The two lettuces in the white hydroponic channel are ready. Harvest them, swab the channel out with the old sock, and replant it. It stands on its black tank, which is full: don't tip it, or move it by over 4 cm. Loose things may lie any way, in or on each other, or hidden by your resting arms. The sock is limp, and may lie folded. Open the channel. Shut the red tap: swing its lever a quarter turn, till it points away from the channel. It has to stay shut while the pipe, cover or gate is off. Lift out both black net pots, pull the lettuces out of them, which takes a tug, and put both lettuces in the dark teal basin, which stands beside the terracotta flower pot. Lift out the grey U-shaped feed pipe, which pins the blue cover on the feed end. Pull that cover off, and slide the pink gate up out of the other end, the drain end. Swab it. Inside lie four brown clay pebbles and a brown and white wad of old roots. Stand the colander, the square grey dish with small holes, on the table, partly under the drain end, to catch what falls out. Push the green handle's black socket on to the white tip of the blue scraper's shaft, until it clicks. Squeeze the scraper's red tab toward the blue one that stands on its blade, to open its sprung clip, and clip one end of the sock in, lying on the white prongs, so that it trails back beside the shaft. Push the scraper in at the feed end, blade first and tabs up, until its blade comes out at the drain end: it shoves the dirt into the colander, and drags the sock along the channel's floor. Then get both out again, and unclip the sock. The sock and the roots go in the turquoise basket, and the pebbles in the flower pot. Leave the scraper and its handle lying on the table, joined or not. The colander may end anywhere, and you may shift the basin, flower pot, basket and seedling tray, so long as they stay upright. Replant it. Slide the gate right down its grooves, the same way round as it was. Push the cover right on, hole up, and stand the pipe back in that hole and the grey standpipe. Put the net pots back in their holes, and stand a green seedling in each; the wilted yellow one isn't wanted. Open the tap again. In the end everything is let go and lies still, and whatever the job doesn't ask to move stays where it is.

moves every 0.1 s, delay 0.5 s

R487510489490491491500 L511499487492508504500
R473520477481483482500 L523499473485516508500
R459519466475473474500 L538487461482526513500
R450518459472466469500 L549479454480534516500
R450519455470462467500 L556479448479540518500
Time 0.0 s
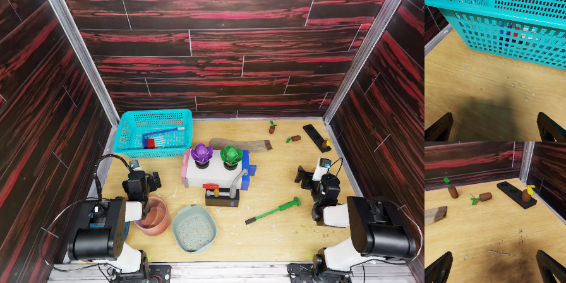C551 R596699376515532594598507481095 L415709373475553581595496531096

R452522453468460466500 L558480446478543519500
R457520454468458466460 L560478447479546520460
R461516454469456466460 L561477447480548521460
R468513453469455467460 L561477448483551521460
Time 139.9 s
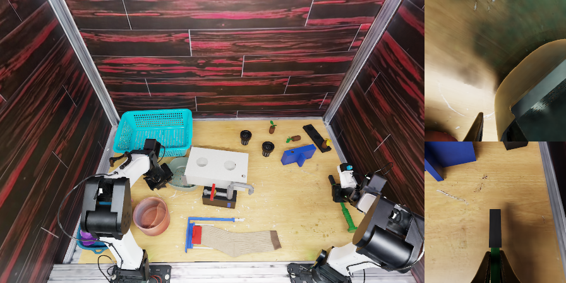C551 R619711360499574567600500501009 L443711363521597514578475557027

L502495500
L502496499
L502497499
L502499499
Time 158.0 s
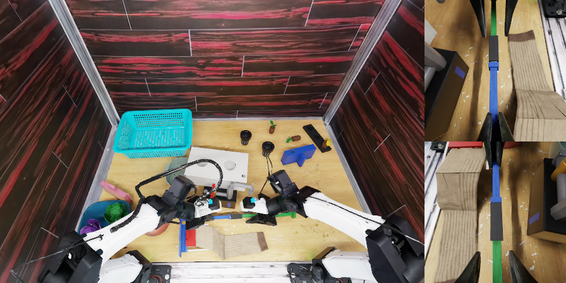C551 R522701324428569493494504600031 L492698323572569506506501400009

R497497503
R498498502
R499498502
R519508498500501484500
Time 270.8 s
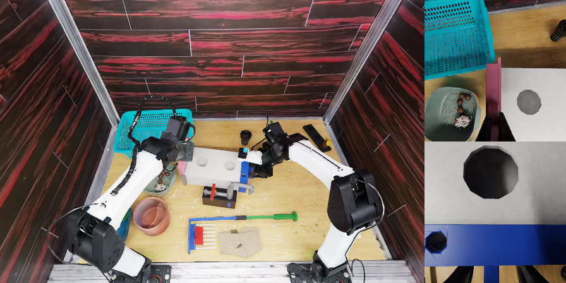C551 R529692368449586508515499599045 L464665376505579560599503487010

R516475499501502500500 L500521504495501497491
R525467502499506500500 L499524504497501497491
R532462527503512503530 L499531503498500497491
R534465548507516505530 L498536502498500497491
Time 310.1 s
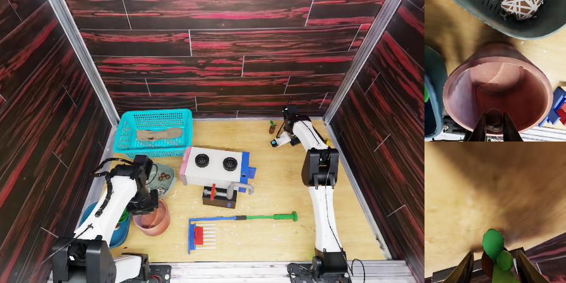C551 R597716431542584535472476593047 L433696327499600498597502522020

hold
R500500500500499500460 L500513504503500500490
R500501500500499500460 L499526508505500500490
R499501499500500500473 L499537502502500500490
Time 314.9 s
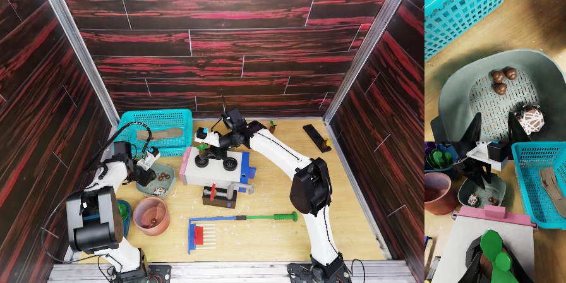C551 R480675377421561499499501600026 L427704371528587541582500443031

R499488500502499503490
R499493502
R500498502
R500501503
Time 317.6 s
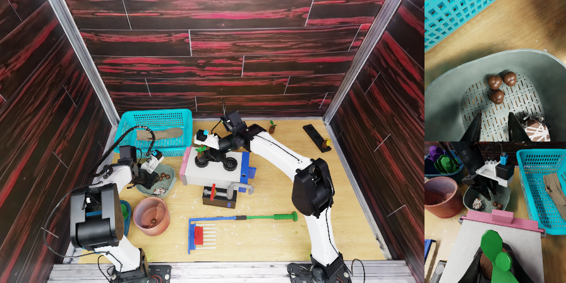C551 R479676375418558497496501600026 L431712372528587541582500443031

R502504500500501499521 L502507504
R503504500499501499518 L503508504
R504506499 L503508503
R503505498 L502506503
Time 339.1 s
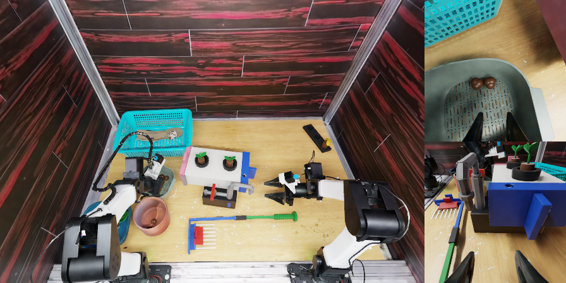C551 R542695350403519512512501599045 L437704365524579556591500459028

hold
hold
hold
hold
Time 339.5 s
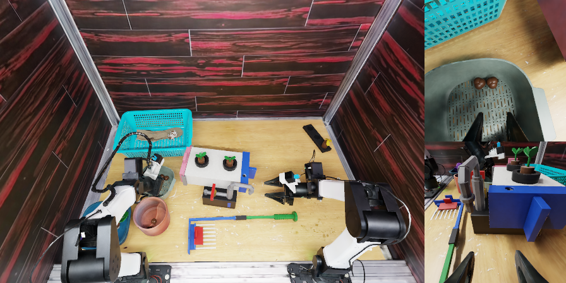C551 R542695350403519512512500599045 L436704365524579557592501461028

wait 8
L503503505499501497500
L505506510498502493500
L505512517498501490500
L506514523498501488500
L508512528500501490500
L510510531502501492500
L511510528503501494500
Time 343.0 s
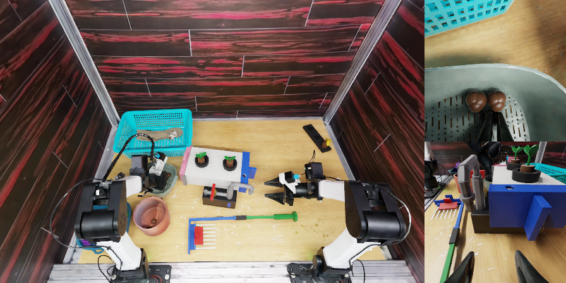C551 R542695350403520512513501599045 L439717375533578553592487462008

L485460454486497507500
L485461437479496511500
L483464423473496515500
L482467411468497518500
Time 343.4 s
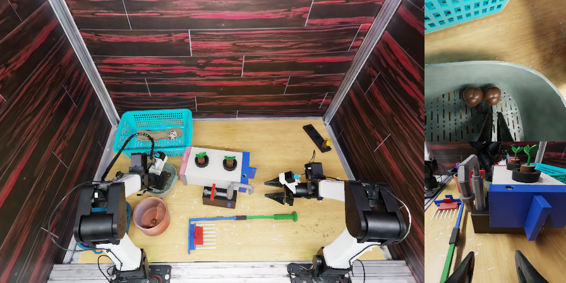C551 R542695350403520512513501599045 L439712372534580549591485462008

L482470404465499521500
L485488408466502522500
L485502415468505523500
L488522429472506520500
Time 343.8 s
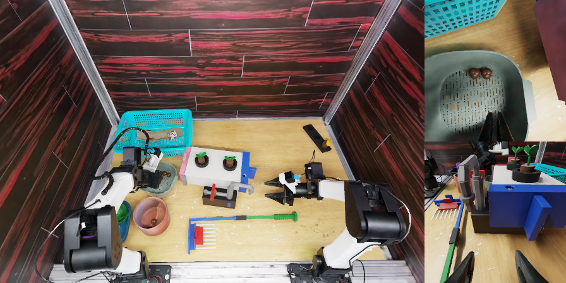C551 R542695350403520512513501599045 L437696362528586543593487467008

L491532443477507517500
L491527459484505512500
L490516472490502509500
L489505484495499507500
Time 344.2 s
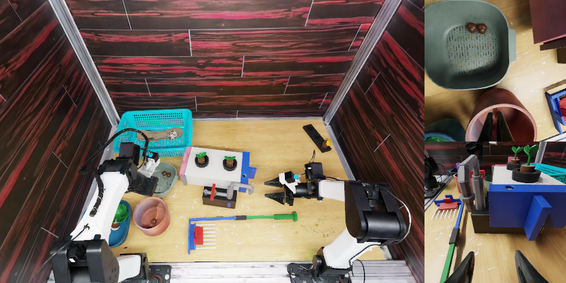C551 R542695350403520512513501599045 L435687344515596523594493468008

L490504486496499505500
L491504486496499505500
L492504486495499504500
L494503487496499504500
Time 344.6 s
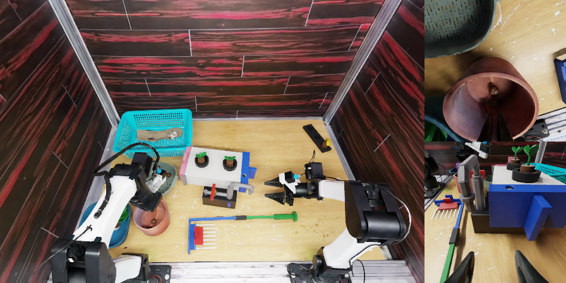C551 R542695350403520512513501599045 L436694331504600504592497460008

L495501490497499502500
L497501493
L499500497
hold
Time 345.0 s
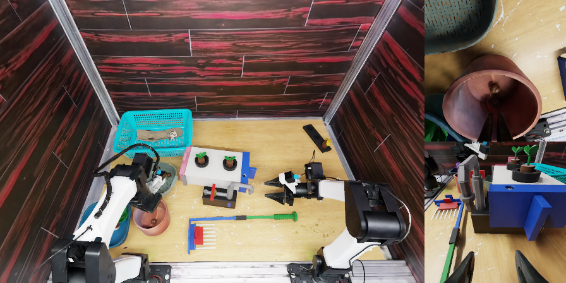C551 R542695350403520512513501599045 L435695330502600503592499461008

hold
hold
hold
L504491516503510495500
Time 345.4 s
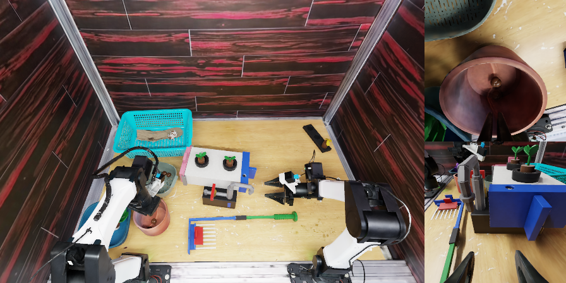C551 R542695350403520512513501599045 L434695327500600500592500461008

L507481530506519491500
L507476557513527487500
L509475577519533484500
L508490588524538485522
L507502594529542486522
L506515590531543489512
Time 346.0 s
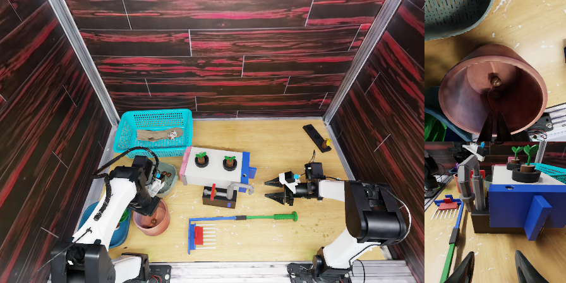C551 R542695350403520512513501599045 L434694329501600500590499457008

L504521588532543491500
L502521575527536493500
L500519563522528494500
L501507544517519495500
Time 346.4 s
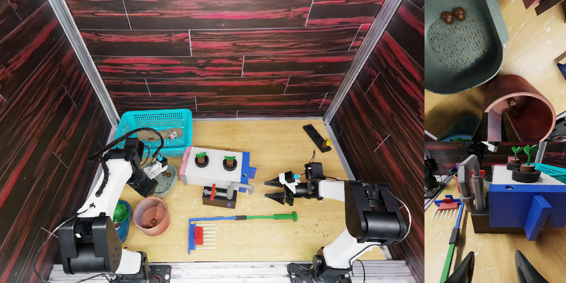C551 R542695350403520512513501599045 L434692351516598512574496432029

L503497530514512496500
L504491521511507497500
L503490517509505497500
L503490515507504497500
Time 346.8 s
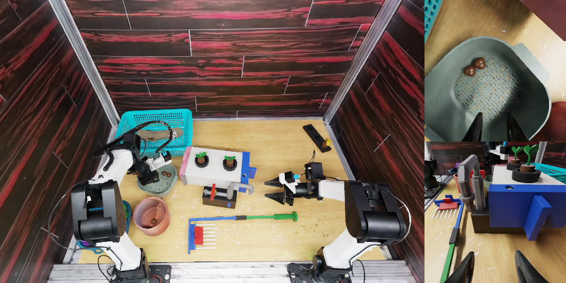C551 R542695350403520512513501599045 L433703369529594520548504412029

L503491514507503497500
L502493512505502497500
L501497507503501498500
L500500503
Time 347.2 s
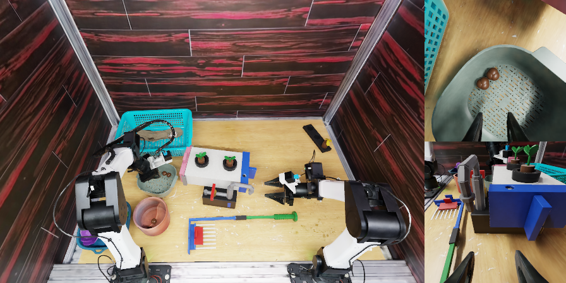C551 R542695350403520512513501599045 L433705373531592524541510409029

hold
hold
hold
hold
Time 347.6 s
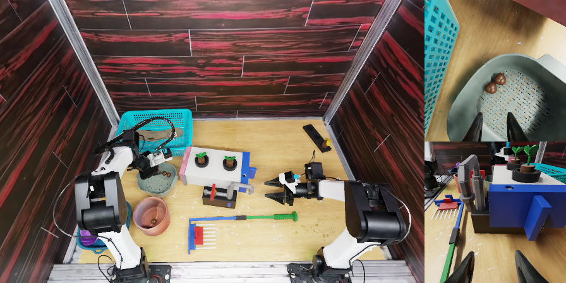C551 R542695350403520512513501599045 L433702376534590528539514409029

hold
hold
L502506501499509503500
L505512503499519505500
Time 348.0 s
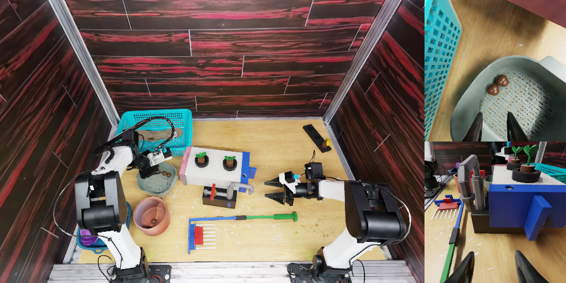C551 R542695350403520512513501599045 L433702377535589528538514409029

L508519508498523507500
L510522508498524507500
L510522505498517505500
L508521502499511504500
L504519498499506503500
L503519498500503503500
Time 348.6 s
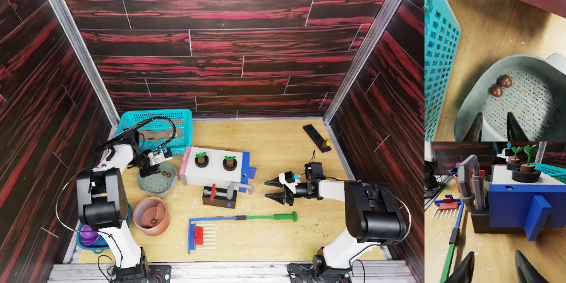C551 R542695350403520512513501599045 L433705380535590526528516405029

L503519495499502503500
L503520492497502503500
L503516491496502503500
L502512492497501502500
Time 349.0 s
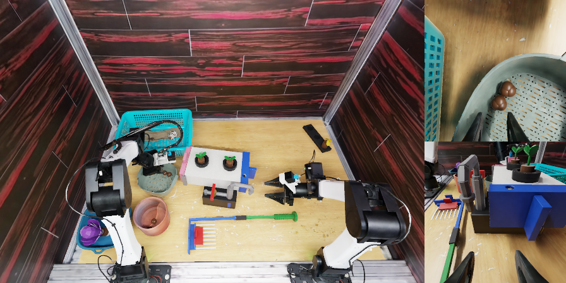C551 R542695350403520512513501599045 L435711382536591520516515402029

L502509492497501502500
L502508492497501502500
L502508492497501502500
L502508492497501502500
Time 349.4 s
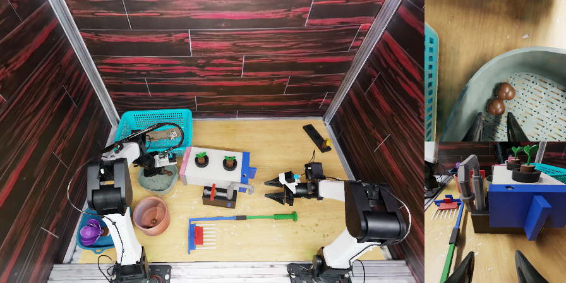C551 R542695350403520512513501599045 L435715383536591520514516402029

L502507492497501502480
L501505494498501502480
L500503497499500501489
L500503497499500501490
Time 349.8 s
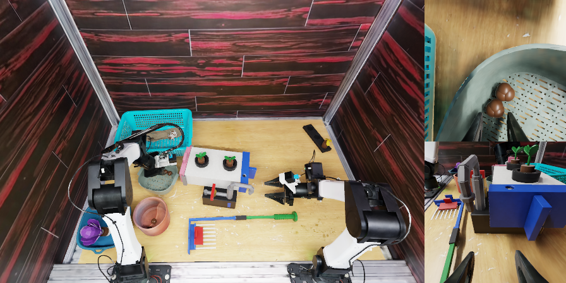C551 R542695350403520512513501599045 L435715383536591520514516402029

L500503497499500501490
L500503497
L500503497
L500503497
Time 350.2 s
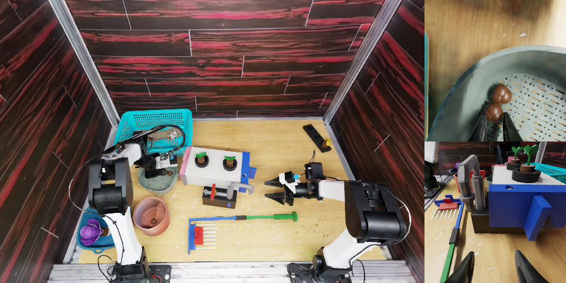C551 R542695350403520512513501599045 L436716382535592519513515402020

L500503497
L500503497
L500503497
L500503497
L500503497
L499495491497501501490
L499487485495501501490
L495474479493501502490
L492461473492500503490
L487447466493499506490
L484437463495499509490
L484438449494500512490
L485444438493501514490
L490457426493503515490
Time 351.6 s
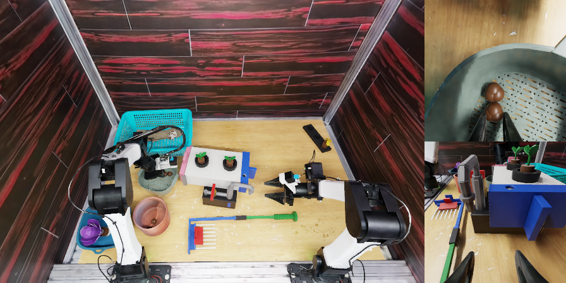C551 R542695350403520512513501599045 L436715377534593511512508401020

L495468417492505516490
L500482418494508516490
L502491425497510516490
L503504438498511514490
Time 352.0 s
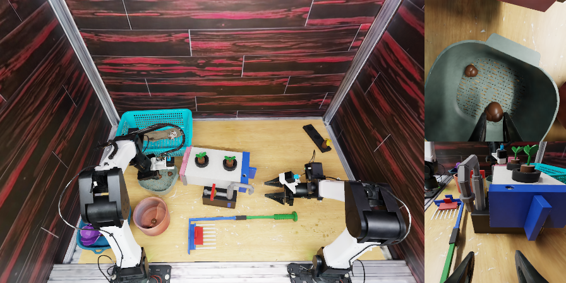C551 R542695350403520512513501599045 L432699365524597508510505401020

L503512449499511512490
L500509471500506507490
L498502488501502504490
L497495502504499502490
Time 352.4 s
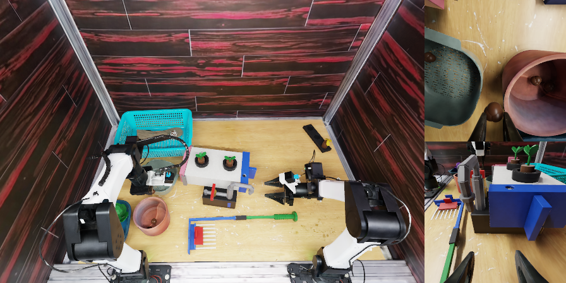C551 R542695350403520512513501599045 L433693341509600501502501400020

L498494503504498501490
L498494503503498500490
L499494502503498500490
L500494501503498499490
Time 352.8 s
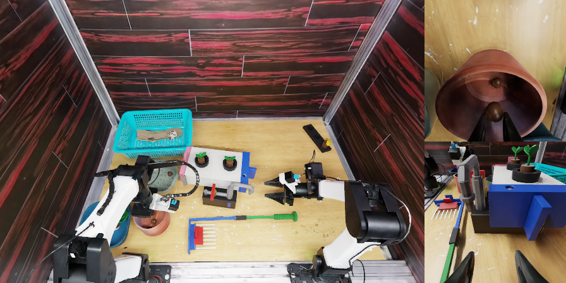C551 R542695350403520512513501599045 L435697327500600497490497401020

L500495501
L500497501
hold
hold
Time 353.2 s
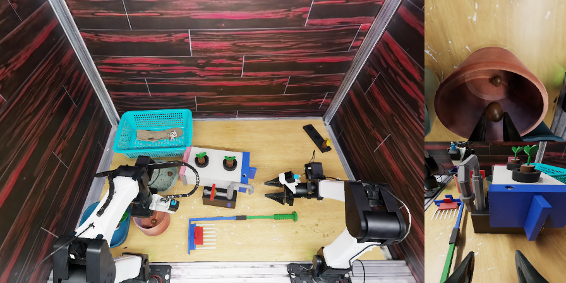C551 R542695350403520512513501599045 L434697328498600498490498401020

hold
L501512506502500499490
L502526512505500499490
L501539505502500500490
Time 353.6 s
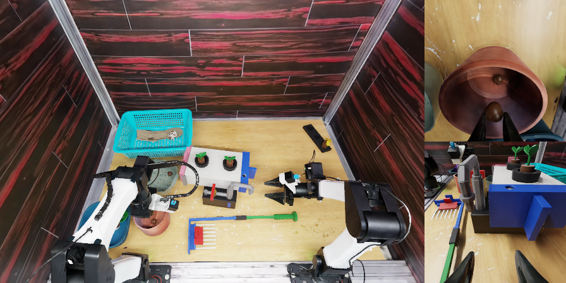C551 R542695350403520512513501599045 L434696328499600501491501400020

L500546496497500500490
L501532497
L501518501
L501507504502501500514
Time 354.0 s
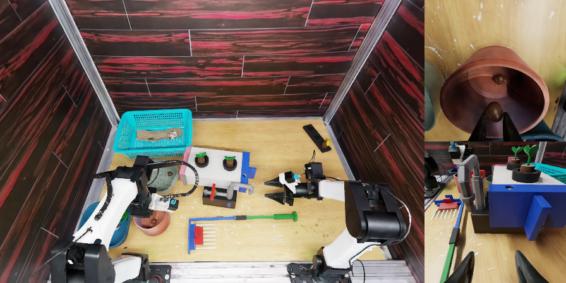C551 R542695350403520512513501599045 L434697329499600502491502400020

L501505501501501500512
L501505499500501500509
L500505497
L500504497
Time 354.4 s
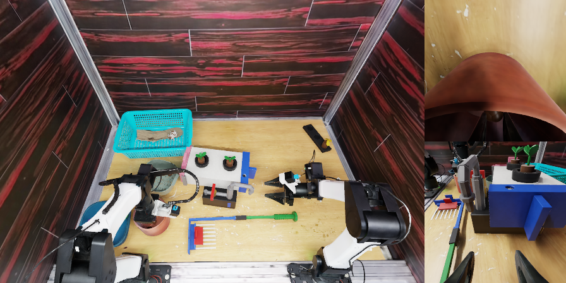C551 R542695350403520512513501599045 L434708327499600499492499400020

L500503498
L500488492496500500500
L500474486493500500500
L499453492494496498500
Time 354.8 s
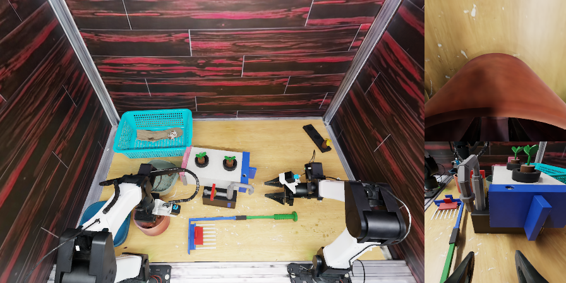C551 R542695350403520512513501599045 L434708328499600501492501400032

L499436501497492497500
L498435521502484492500
L497442534504477489500
L498468552506472484500
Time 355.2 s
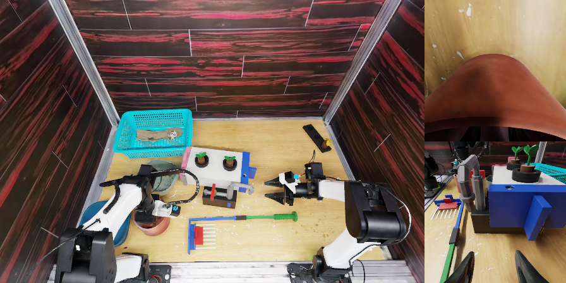C551 R542695350403520512513501599045 L434707327498600498492498400032

L501490567508469481500
L506514572509470477500
L510526578512471476500
L516529579514474474500
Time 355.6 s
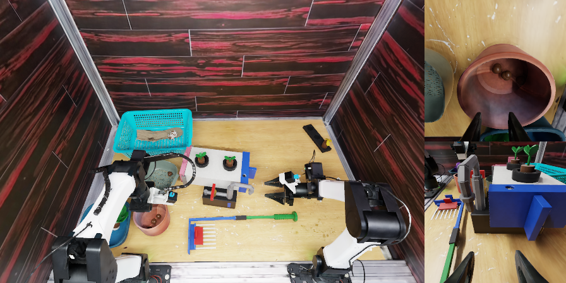C551 R542695350403520512513501599045 L433690333502600503501503400032

L520529579514476473500
L520526563510481476500
L518523550507485479500
L512510532505490485500
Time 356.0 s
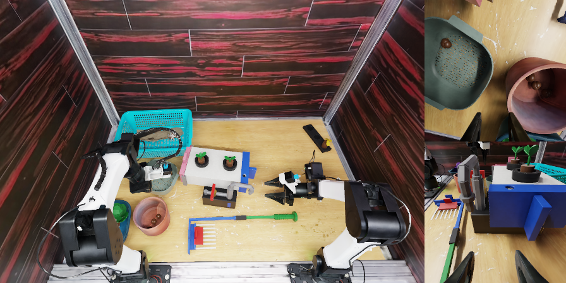C551 R542695350403520512513501599045 L432691353518598511534505406032

L508502520504494490500
L504497512504497494500
L502496508503498496500
L501498506502499497500
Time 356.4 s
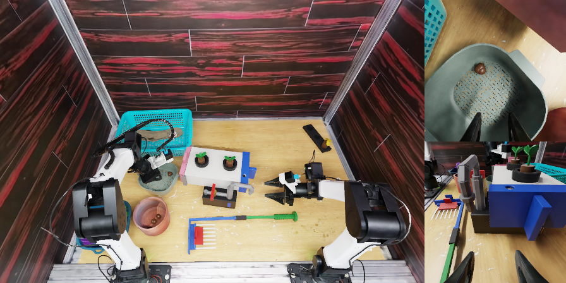C551 R542695350403520512513501599045 L436702371534591523553502415032

L501498505501499497500
L501499504
L500499503
L500500502
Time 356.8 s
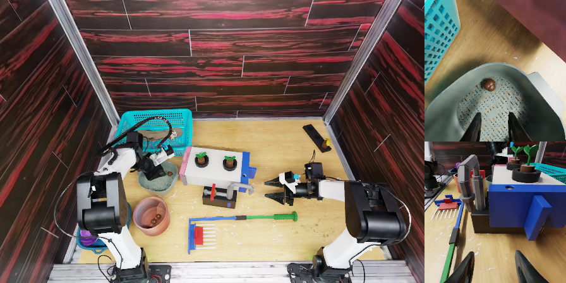C551 R542695350403520512513501599045 L438703375538589527557501418032

L500499502
L500499502
hold
L500499502
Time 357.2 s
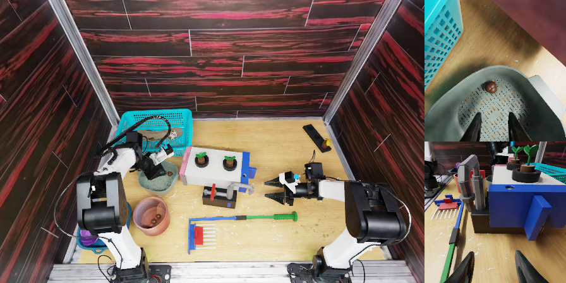C551 R542695350403520512513501599045 L438703376540588528557500418032

L500498501
L500498502
L500498502
L500498501
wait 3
L502502511505491500500
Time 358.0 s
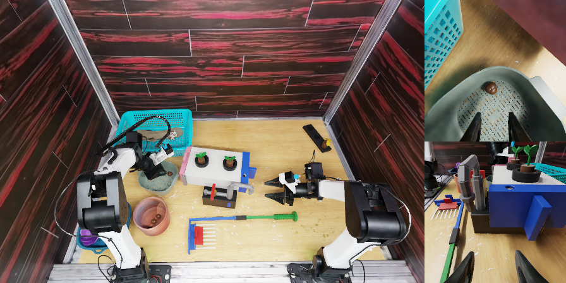C551 R542695350403520512513501599045 L438703376540587528557500418032

L503504522511483499500
L507512521512480498500
L509515517511481499500
L508513514510487500500
L504512511508491501500
L501512508506495502500
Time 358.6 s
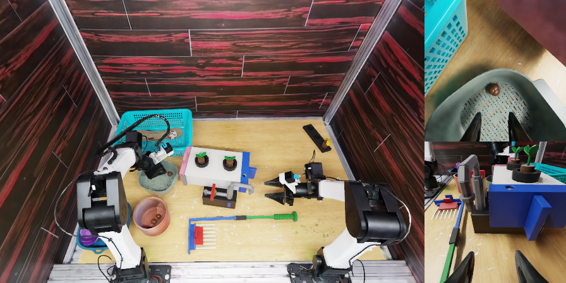C551 R542695350403520512513501599045 L438703378540586531561501420032

L500515504503497502500
L499518499
L499521495499499502500
L499517494498499503500
